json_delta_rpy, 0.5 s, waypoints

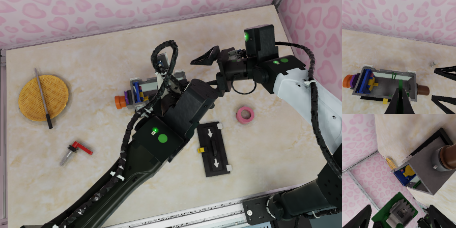R 423 -139 179, 31 80 -51, -61 -24 -75, 79. L 393 -43 240, 84 -5 -54, 5 -99 17, 5. Camera 156 3 767, 27 -6 -96, -21 -98 0

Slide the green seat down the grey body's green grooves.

{"right": {"position": {"x": 1.9, "y": -0.9, "z": -1.0}, "rotation": {"roll": -0.6, "pitch": -1.1, "yaw": -0.5}, "grip": 0.84}, "left": {"position": {"x": 32.1, "y": 3.1, "z": -17.0}, "rotation": {"roll": 6.6, "pitch": 3.5, "yaw": -4.1}, "grip": 0.00}}
